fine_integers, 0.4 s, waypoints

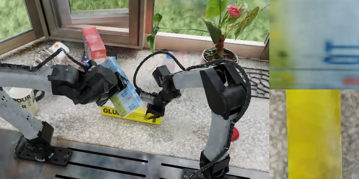R 238 -50 43, -2 48 -88, 100 0 -2, 35. L 174 58 238, 79 -34 -51, 17 -69 71, 84. Camera -448 -105 833, 72 12 -68, 18 -98 2
23800,-5030,4291,-19339,-19304,-4681,3464,17369,5796,23756,22019,6392,10057,8406

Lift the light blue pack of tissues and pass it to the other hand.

23778,-4962,3102,-19339,-19316,-4680,2125,17322,5736,23747,22030,6373,9998,7040
